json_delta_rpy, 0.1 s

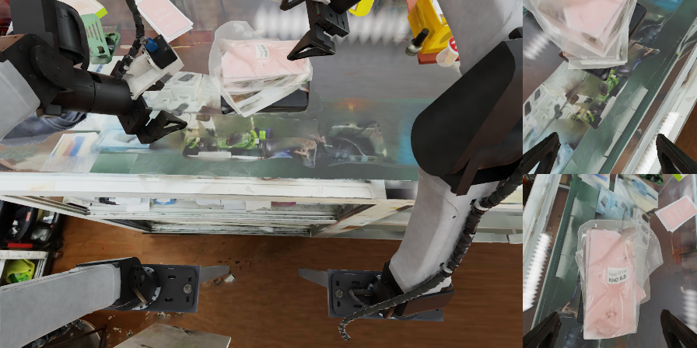R 436 -36 208, 6 65 -76, 97 15 19, 93. L 322 182 144, 37 -50 -78, -84 -55 -5, 92. Camera 55 1 565, 31 2 -95, 3 -100 -1

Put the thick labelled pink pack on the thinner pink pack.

{"left": {"grip": 1.00}}
